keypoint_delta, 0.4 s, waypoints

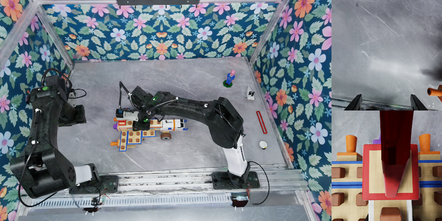R -134 768 378, -50 87 -2, -2 1 100, 32. L -367 704 363, -4 99 14, 98 1 20, 54. Camera 877, 1 86 51, 100 -1 0

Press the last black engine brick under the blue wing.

R497511497498500529498500464 L500500500496501497505501499
